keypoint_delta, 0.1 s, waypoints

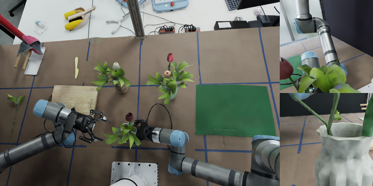R -219 1017 138, -89 40 20, 22 0 98, 59. L -279 807 108, 88 38 -30, -39 18 -90, 84. Camera 1093, -14 93 33, 99 15 0

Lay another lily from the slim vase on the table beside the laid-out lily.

R500500500509501540492500460 L541516496493497495499500483
